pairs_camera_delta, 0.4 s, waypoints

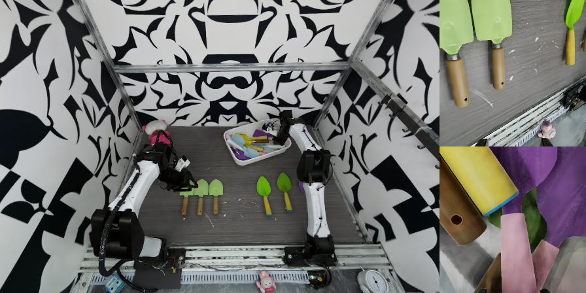R 341 -38 1096, 1 28 96, 55 -81 23, 38. L -115 169 777, 64 49 60, 77 -41 -49, 38. Camera 884, 0 -63 -78

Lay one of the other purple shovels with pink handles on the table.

R: position x=+8 y=+9 z=+9 rotation rx=-1.2 ry=+1.0 rz=+0.3 grip=-1 | L: position x=+0 y=+0 z=+0 grip=-1
